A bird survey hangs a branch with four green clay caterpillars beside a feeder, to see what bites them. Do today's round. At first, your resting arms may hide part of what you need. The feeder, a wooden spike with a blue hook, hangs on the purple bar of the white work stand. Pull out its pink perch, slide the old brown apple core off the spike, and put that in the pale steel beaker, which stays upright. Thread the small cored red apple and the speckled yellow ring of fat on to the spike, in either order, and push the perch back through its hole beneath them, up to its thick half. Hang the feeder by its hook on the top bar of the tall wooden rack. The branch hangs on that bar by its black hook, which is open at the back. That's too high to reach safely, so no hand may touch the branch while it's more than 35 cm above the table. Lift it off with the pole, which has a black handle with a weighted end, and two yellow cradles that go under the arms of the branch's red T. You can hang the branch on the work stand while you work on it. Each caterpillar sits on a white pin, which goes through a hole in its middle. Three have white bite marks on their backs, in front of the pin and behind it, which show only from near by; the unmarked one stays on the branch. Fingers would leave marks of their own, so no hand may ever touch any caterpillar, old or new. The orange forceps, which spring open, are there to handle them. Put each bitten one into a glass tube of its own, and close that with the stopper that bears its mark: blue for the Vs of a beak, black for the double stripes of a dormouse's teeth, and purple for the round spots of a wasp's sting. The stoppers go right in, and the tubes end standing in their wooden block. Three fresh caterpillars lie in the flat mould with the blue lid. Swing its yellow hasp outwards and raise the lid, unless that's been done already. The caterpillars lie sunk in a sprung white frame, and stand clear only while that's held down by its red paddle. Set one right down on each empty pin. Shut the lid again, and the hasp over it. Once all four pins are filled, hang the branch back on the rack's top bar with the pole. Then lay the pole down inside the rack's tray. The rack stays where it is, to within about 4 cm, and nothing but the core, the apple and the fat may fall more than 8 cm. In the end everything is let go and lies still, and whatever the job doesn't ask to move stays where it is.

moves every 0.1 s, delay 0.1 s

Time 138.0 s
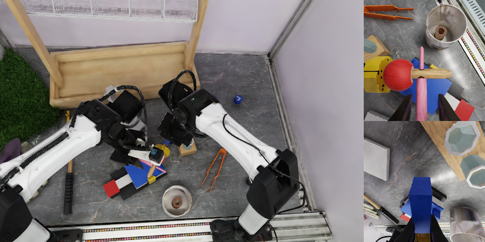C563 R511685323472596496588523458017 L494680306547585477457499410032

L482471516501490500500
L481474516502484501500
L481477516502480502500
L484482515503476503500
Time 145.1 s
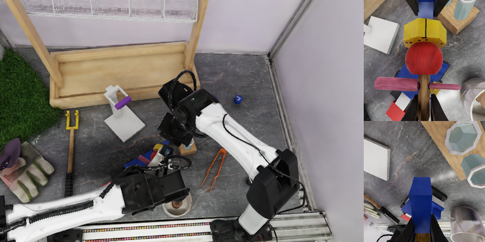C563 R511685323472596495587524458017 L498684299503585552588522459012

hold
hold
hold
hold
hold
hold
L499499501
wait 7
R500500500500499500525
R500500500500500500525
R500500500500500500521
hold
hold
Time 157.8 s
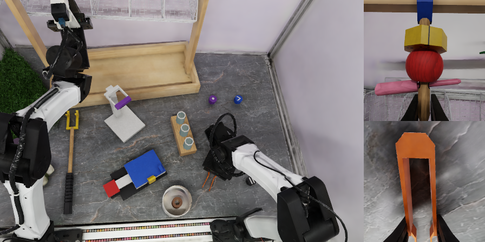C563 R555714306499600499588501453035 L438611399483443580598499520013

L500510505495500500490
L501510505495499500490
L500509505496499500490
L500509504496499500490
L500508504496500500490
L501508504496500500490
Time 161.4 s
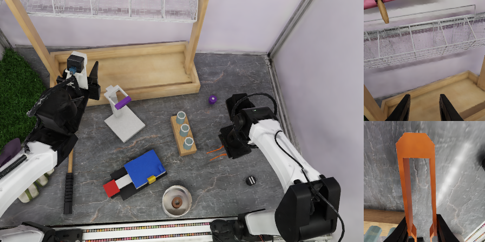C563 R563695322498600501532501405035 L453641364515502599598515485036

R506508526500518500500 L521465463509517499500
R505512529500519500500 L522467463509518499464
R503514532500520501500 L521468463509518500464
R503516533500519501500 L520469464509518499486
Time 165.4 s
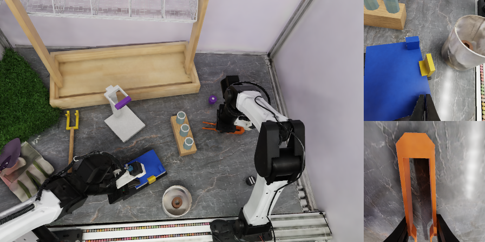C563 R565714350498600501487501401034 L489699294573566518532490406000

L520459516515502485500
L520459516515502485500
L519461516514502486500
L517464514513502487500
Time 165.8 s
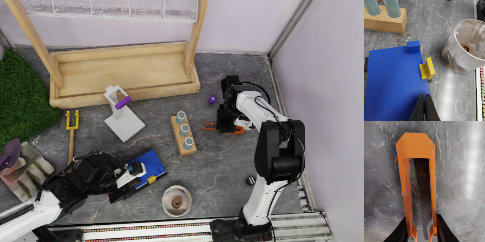C563 R565714350498600501487501401034 L490697295575563519531492405000

L515470512511502489500
L512477509508502492500
L508485506506502494500
L505491503504501497500
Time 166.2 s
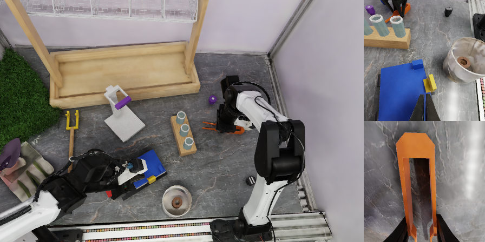C563 R565714350498600501487501401034 L493691297580556523530497405000

L502497501
hold
hold
L499502500
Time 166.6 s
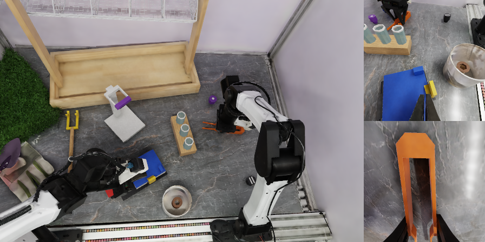C563 R565714350498600501487501401034 L495689298581553524529500404000

L499502500
L499502500
L499502500
L499502500
L498502501
L498502501
L498502501
L503503503501500499500
L508505506502500497500
L510510506502500498500
L510516505
L508520500499500500500
L505524498497499502500
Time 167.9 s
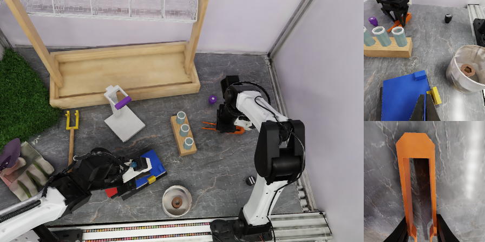C563 R565714350498600501487501401034 L498692300582552525528501404000

L504519494497498502500
L505512492498497501500
L506507489498497500500
L506507487498497500500
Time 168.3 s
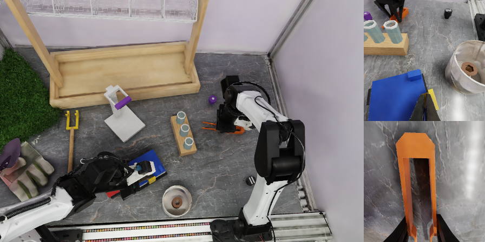C563 R565714350498600501487501401034 L500695298581553524528501404000

L506507487498497500500
L506507486498498499500
L505508488
L504509489498499499500
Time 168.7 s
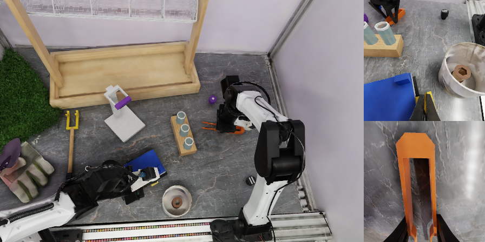C563 R565714350498600501487501401034 L503695294581553525529502404000

L504510490
L502511492
L500513493
L498514494497499501500
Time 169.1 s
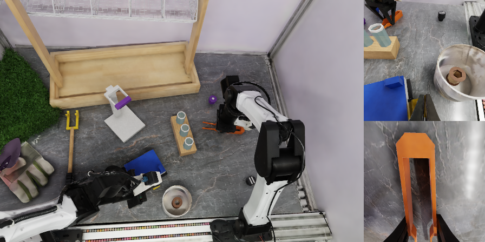C563 R565714350498600501487501401034 L505696292582551525529502404000

L497516493497500502500
L497516493496500503500
L496515494496500503500
L496514495496500503500
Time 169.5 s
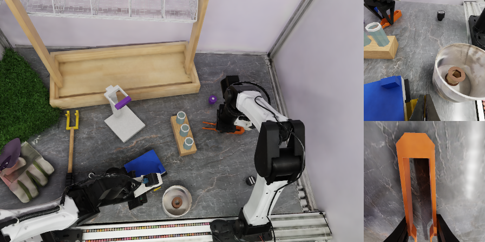C563 R565714350498600501487501401034 L505697291582551525528502404000

L496513495497499502500
L496512495497499502500
L496512495497499502500
L496512496496500503500
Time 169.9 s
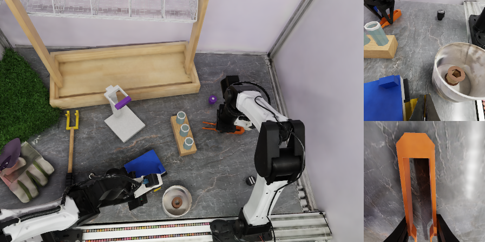C563 R565714350498600501487501401034 L505698291582551525529502404000

L496510496497500503500
L497507497498500502500
L497505497
L498504498
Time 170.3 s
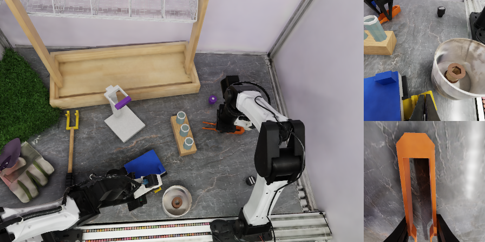C563 R565714350498600501487501401034 L504700290581553525529500404000

L499502499
hold
hold
hold
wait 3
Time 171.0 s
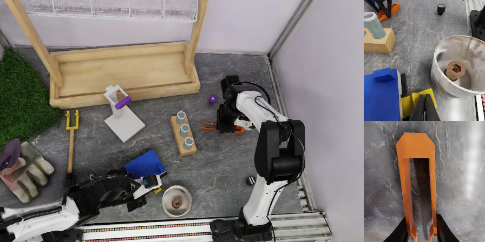C563 R565714350498600501487501401034 L504700290581553524529500404000

hold
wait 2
R500500501500500500524 L500492501
R500500501500500500524 L499485502
R500493497499500500513 L498471504
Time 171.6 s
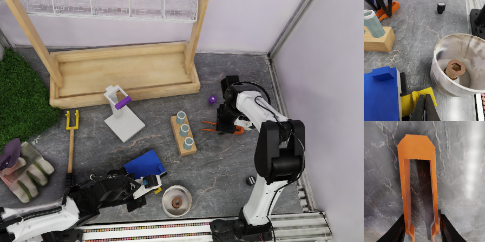C563 R565714350498600501487501401058 L503701289580555523529499404000

R501485494497500500500 L499456507503499497500
R501480497499500500500 L492450513507495494500
R500476502 L483454517509491494500
R500478504502500500500 L478465517509490495500
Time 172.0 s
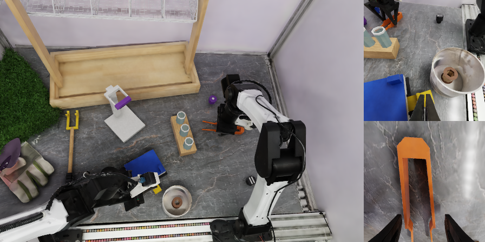C563 R565710350498600500487500401058 L501688291582550527531501405000

R500486502 L474469520510488495500
R500492499 L471471523511486495500
R500496498 L472474522511486495500
R501496499 L473471525512486494538
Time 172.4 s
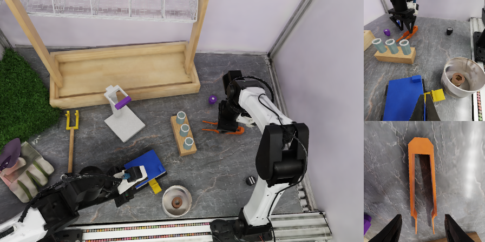C563 R565707350498600501487501401058 L494678295581542541542507410000

R501496500 L473470527512486494538
R501496500 L475471527512487494524
R500496501 L476469527513487494500
R500497501 L475468528514487493500
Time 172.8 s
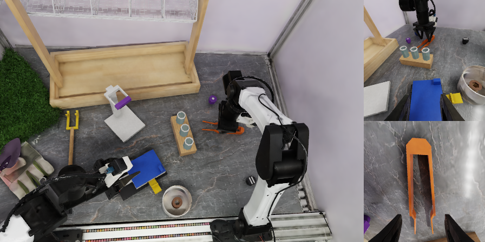C563 R565707350498600500487500401058 L487672301578534553552512416037

R500498501 L477469527513487493500
L477464529515487491500
L478460530517487490500
L479461528516488490500
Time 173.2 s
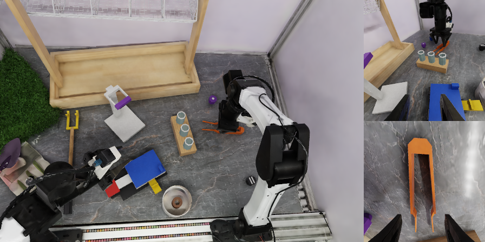C563 R565706350498600501487501401058 L478666310570525566564517425037

L480458529517488490500
L479458531517488490500
L480459530517488490500
L479457531518487490500
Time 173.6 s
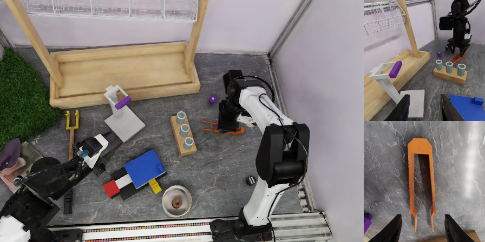C563 R565706350498600501487501401058 L472660317564515576573520435037

L479453532519487489500
L478452531519487489500
L477448533521486488500
L477443534522485488500
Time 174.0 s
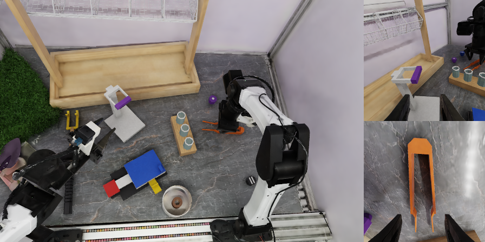C563 R565706350498600501487501401058 L466657328554506584581522446037

L478442532522486488500
L476439533523485487500
L475440534523485487500
L476444532522486488500
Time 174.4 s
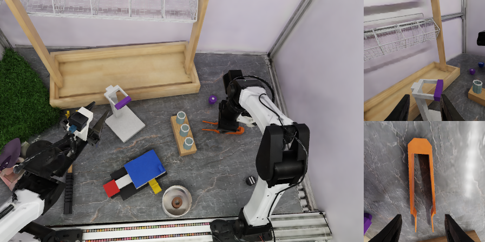C563 R565706350498600501487501401058 L461650339544493590588522459037

L475444532522485488500
L475444532522485487500
L475447531521486488500
L474449531521485488500
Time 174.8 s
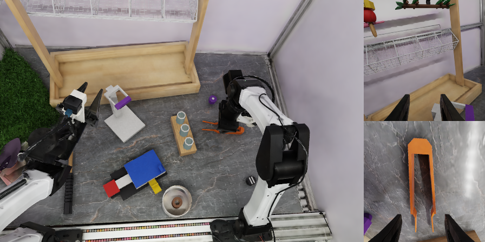C563 R565706350498600501487501401058 L457644349533481592593521471037

L473450532521485488500
L475453530520485488500
L475456531520485488500
L475458531520485489500
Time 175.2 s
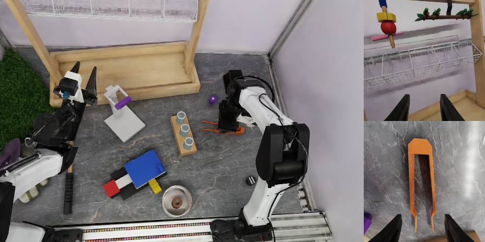C563 R565706350498600501487501401058 L452637361520467592597518485037

L474460532519485489500
L474463533518484490500
L475464533517484490500
L477468533516485490500
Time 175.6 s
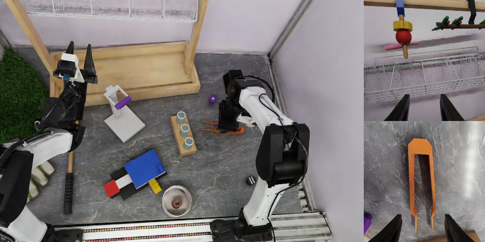C563 R565706350498600501487501401058 L448630374507453588599511499037

L478472533514485491500
L478475530513486492500
L480478525511488494500
L482482520507491495500
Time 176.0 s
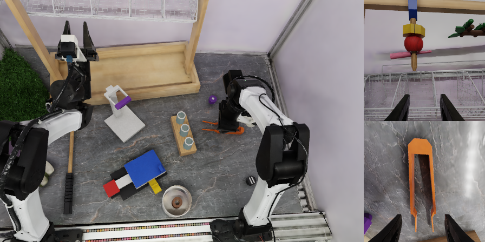C563 R565706350498600501487501401058 L444624386493443582599504511037

L484485516504493496500
L487487515502494497500
L489491513500495498500
L491494512500496499500
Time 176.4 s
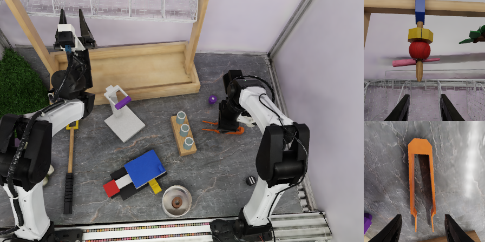C563 R565706350498600501487501401058 L442620391487439578599500516037

L491495510500497499500
L491492509
L491491508501498499500
L491489508
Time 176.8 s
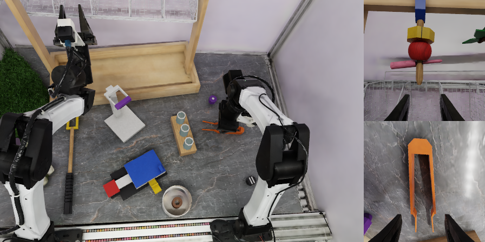C563 R565706350498600501487501401058 L441619393487439578599500516037

L492491507502498499500
L493495506
L494498504
L494499504
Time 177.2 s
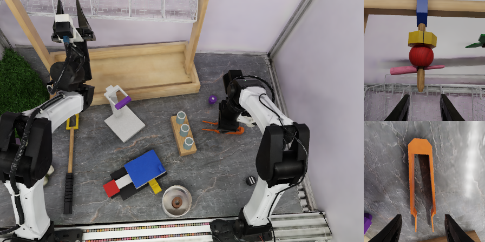C563 R565706350498600501487501401058 L440617394486438578599499517037

L494497503
L494497502
L496498501
L498499500
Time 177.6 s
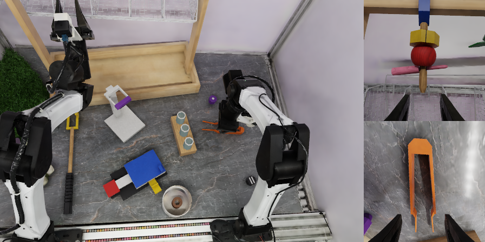C563 R565706350498600501487501401058 L439616395486438577598499518037

hold
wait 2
L499500505500500501500
L497500510
L498501509
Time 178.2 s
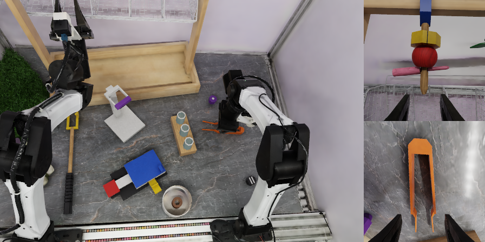C563 R565706350498600501487501401058 L439616395485438577598499518037

L499502506
L501500507498501502500
L502496511498502502500
L501492514
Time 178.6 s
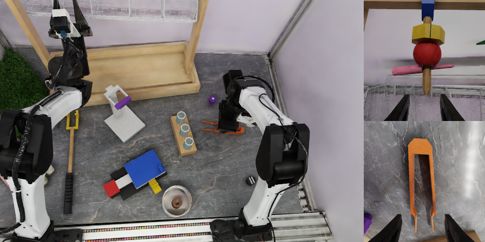C563 R565706350498600501487501401058 L437615398484438577598499519037

L501491514
L501494513
L503496511
L502496510499502501500
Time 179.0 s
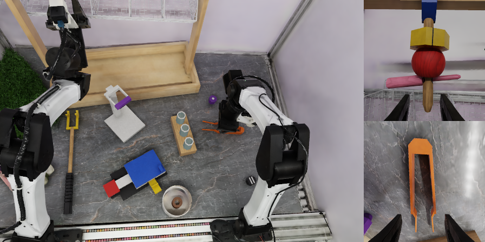C563 R565706350498600501487501401058 L436612402484438577598500519037

L502496509500502501500
L502497506
L502499504
L503501502
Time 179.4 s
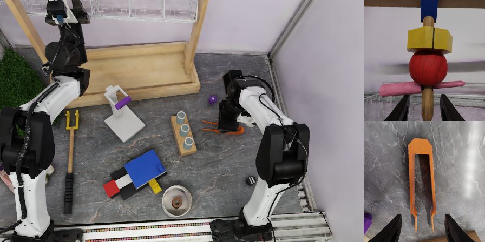C563 R565706350498600501487501401058 L436610404484438577598499519037

L503501501
L502501501
L503500500
L502501500500501501463
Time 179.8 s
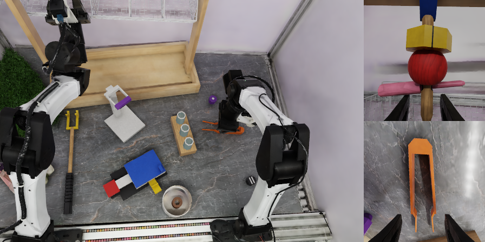C563 R565706350498600501487501401058 L436610404485438577598500519037

L501501500500501501463
L501501500500500501484
L500501500500500500489
L501501500500500500489
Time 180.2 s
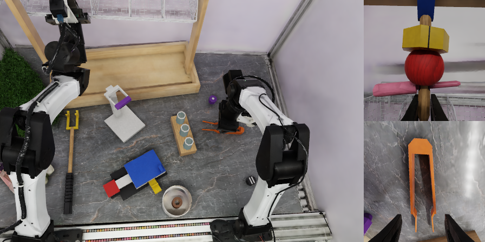C563 R565706350498600501487501401058 L437610404486438577598500518012

L500501500500500500489
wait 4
L501498500
L500495501
L500492501499499500490
L499489501
L501490500497500499490
L503491499495500498490
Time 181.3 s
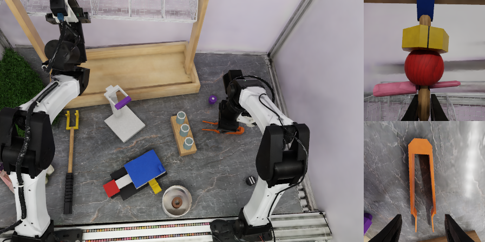C563 R565706350498600501487501401058 L437610405487439578598501518012

L503492497494500498490
L502492496492500497490
L500487492493500497490
L500486492492499497490
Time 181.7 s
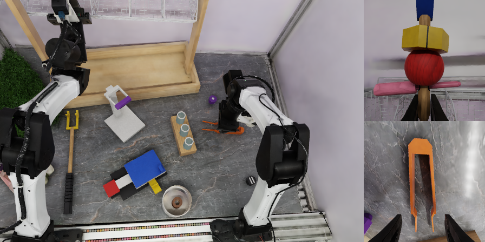C563 R565706350498600501487501401058 L437612406487443581599501517012

L499484491493499497490
L497485491494499497490
L497488492495499497490
L497489493496499498490
